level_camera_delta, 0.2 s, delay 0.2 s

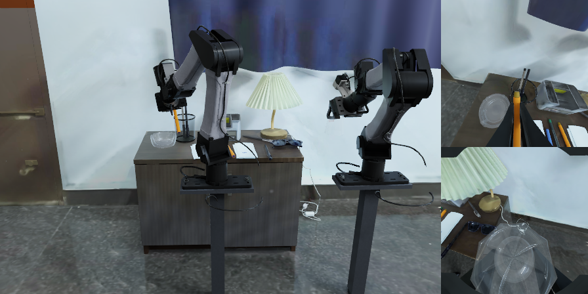R 410 378 1329, -25 59 77, 96 1 30, 60. L -176 347 1388, -5 38 92, 98 -17 12, 10. Camera 691, 0 35 94, 100 1 0

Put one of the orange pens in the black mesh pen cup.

R500500500500500500489 L540431548548517513490
